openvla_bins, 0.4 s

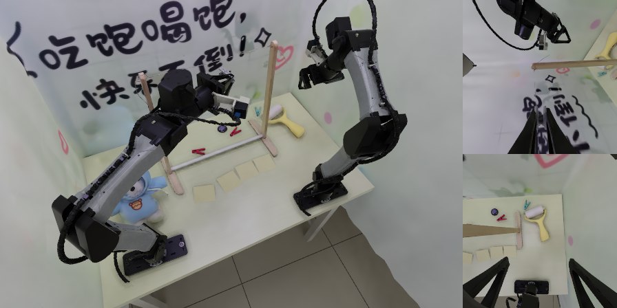R 281 -244 885, -17 16 97, 94 -28 21, 93. L -5 -198 685, 63 -60 49, -3 62 79, 15. Camera 878, 0 -58 -81

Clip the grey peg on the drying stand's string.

128 128 128 128 128 128 255 128 127 128 129 128 129 28
